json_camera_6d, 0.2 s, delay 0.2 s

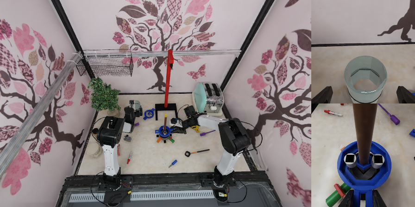R 118 190 896, -79 44 43, -8 -76 64, 24. L -169 29 1030, 4 -56 83, 100 3 -3, 87. Camera 894, -1 -65 -76
{"right": {"position": [0.118, 0.190, 0.896], "rotation": [-0.614, -0.469, -0.635, -0.080, -0.763, 0.641], "gripper": 0.024}, "left": {"position": [-0.169, 0.029, 1.030], "rotation": [0.010, -0.826, -0.563, 0.999, 0.032, -0.030], "gripper": 0.087}}

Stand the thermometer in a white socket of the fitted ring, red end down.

{"right": {"position": [0.118, 0.197, 0.903], "rotation": [-0.618, -0.470, -0.630, -0.089, -0.755, 0.650], "gripper": 0.000}, "left": {"position": [-0.169, 0.029, 1.030], "rotation": [0.010, -0.826, -0.563, 0.999, 0.033, -0.031], "gripper": 0.088}}
